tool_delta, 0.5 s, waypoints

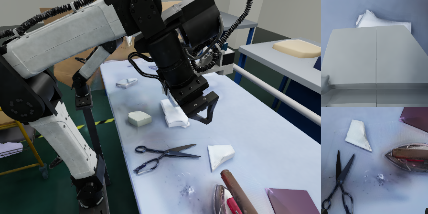R 80 264 366, 45 88 15, 33 -1 -94, 94. L 65 455 744, 7 94 -33, -97 -2 -26, 81. Camera 570, 0 59 81, 100 0 0

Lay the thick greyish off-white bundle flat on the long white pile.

R500500500 L487511568487492498494
